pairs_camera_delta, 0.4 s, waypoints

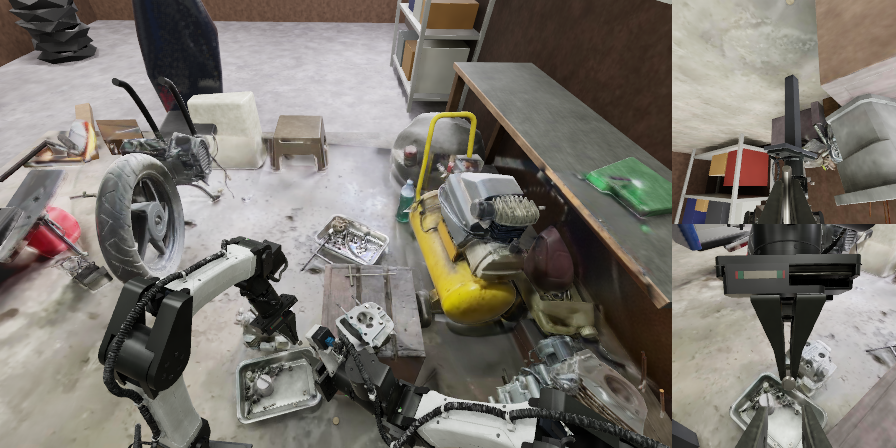R -55 273 672, -73 -20 65, 64 -54 55, 22. L -99 263 718, 48 83 28, 63 -55 55, 5. Camera 1118, 1 -70 -71

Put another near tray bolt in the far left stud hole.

R: position x=-7 y=-4 z=+5 rotation rx=-0.1 ry=+0.0 rz=+0.0 grip=+1 | L: position x=-1 y=+2 z=+0 rotation rx=-0.6 ry=+0.0 rz=+0.3 grip=-5
